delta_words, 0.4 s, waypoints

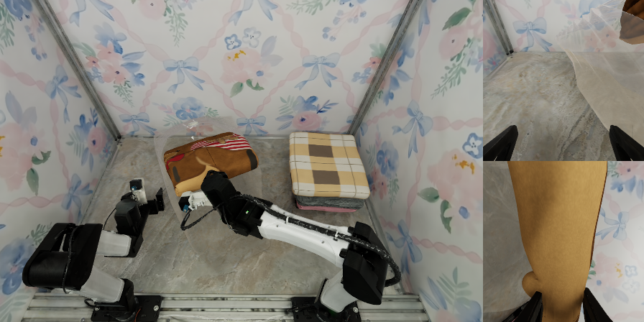R -89 619 433, -35 40 85, -20 -92 34, 37. L -354 786 488, -7 28 96, 100 2 7, 91. Camera 881, 0 78 63, 100 0 0

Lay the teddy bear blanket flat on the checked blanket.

R right 7 up 42 tipaway 5 cw 1 tipleft 4 close 37 L right 0 open 1
